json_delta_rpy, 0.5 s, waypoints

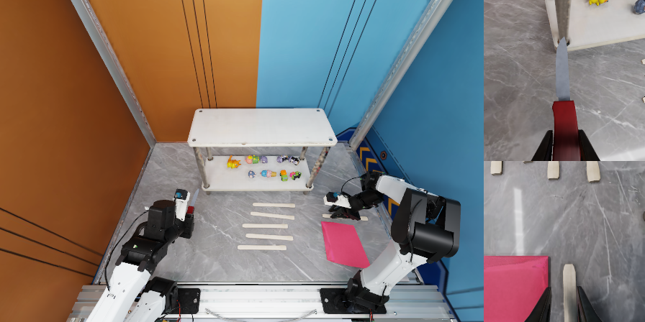R 293 -317 41, 1 54 -84, 99 -10 -5, 26. L 237 256 141, 69 -14 -71, -21 -98 0, 25. Camera -53 58 797, 64 0 -77, 0 -100 -1

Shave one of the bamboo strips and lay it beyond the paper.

{"right": {"position": {"x": 5.1, "y": -1.5, "z": 16.2}, "rotation": {"roll": -0.6, "pitch": -2.3, "yaw": -0.1}}, "left": {"position": {"x": 0.1, "y": 0.2, "z": 0.0}, "rotation": {"roll": 0.0, "pitch": 0.0, "yaw": 0.1}, "grip": 0.00}}
